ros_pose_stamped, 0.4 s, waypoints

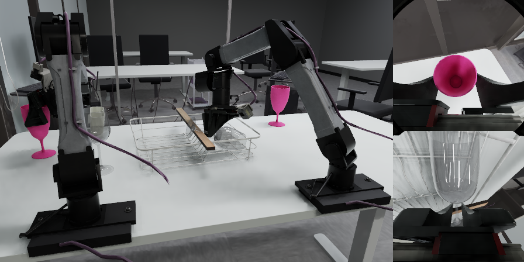R 274 -38 87, -34 10 -94, -93 -18 32, 23. L 423 509 129, 25 93 -27, 97 -25 4, 87. Camera -539 190 401, 92 -21 -34, -22 -98 0
right_pose: {position: {x: 0.2738, y: -0.0379, z: 0.0866}, orientation: {x: 0.752, y: -0.634, z: -0.165, w: 0.071}}
right_gripper: {position: 0.0235}
left_pose: {position: {x: 0.4225, y: 0.5090, z: 0.1287}, orientation: {x: -0.621, y: -0.498, z: -0.487, w: 0.360}}
left_gripper: {position: 0.0870}

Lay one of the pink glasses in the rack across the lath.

left_pose: {position: {x: 0.4160, y: 0.5070, z: 0.1170}, orientation: {x: -0.634, y: -0.487, z: -0.477, w: 0.366}}
left_gripper: {position: 0.0763}
